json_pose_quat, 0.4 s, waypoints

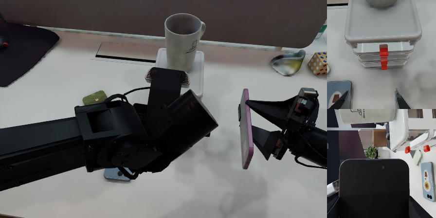R 351 -179 224, 48 87 -12, -5 -11 -99, 70. L 348 -15 198, 76 0 -65, -2 -100 -2, 40. Camera 74 -48 601, 58 8 -81, 14 -99 0
{"right": {"position": [0.351, -0.179, 0.224], "rotation": [0.641, -0.726, 0.183, -0.169], "gripper": 0.070}, "left": {"position": [0.348, -0.015, 0.198], "rotation": [0.003, -0.907, 0.013, -0.421], "gripper": 0.040}}

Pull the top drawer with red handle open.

{"right": {"position": [0.352, -0.181, 0.244], "rotation": [0.672, -0.699, 0.173, -0.174], "gripper": 0.050}, "left": {"position": [0.357, -0.022, 0.192], "rotation": [0.012, -0.922, 0.006, -0.388], "gripper": 0.039}}
